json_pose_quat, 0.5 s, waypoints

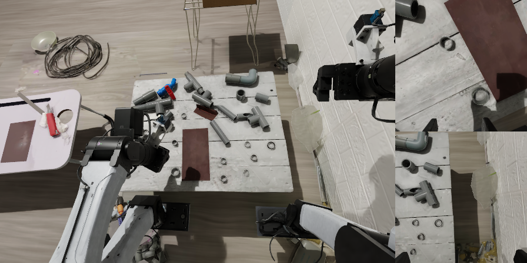R 273 -254 306, 45 1 -89, 0 -100 -1, 95. L 172 191 114, 25 -13 -96, -42 -91 1, 42. Camera 0 0 700, 39 12 -91, 5 -99 -11
{"right": {"position": [0.273, -0.254, 0.306], "rotation": [0.006, -0.972, 0.004, -0.233], "gripper": 0.095}, "left": {"position": [0.172, 0.191, 0.114], "rotation": [0.036, 0.967, -0.213, 0.138], "gripper": 0.042}}

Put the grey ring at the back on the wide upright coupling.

{"left": {"position": [0.133, 0.177, 0.050], "rotation": [0.042, 0.946, -0.295, 0.124]}}
